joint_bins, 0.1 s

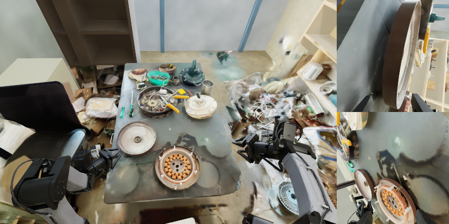R joints -21 72 60 -53 -37 37, 299 -310 187, 53 46 -72, -55 -46 -70, 51. L joints 8 105 23 54 45 -72, 360 245 40, 70 -62 -35, 30 -20 93, 46. Camera -43 16 825, 65 -4 -76, -4 -100 2

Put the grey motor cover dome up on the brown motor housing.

128 128 128 128 128 128 142 127 131 128 131 126 127 125
